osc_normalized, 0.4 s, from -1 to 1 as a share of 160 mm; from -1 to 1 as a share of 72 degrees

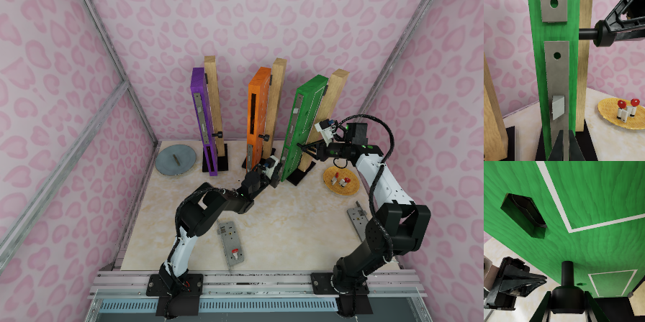R 441 -209 278, 52 73 -44, 68 -67 -31, 30. L 421 -110 189, 69 -72 8, -73 -69 0, 4. Camera -111 59 883, 63 0 -78, -1 -100 0

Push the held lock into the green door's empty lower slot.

[0.000, 0.000, 0.000, 0.000, 0.000, 0.000, 1.00, 0.028, -0.009, -0.055, 0.014, 0.014, 0.009, 0.88]
